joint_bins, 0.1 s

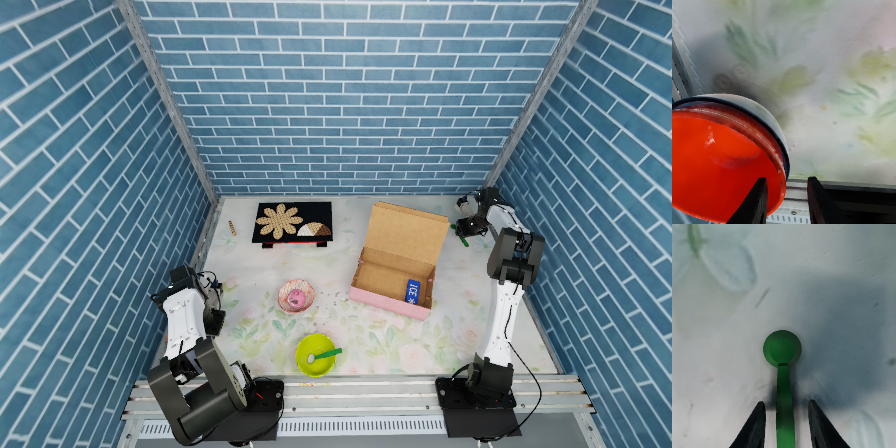R joints -16 144 121 -47 -10 -28, 550 -436 17, 37 7 -93, 23 -97 1, 31. L joints 33 68 43 -61 -7 37, 144 421 84, -2 14 -99, -8 -99 -14, 30. Camera -135 77 889, 64 -2 -77, -1 -100 1

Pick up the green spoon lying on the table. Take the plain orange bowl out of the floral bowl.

128 128 127 129 128 128 85 128 129 127 130 128 128 81
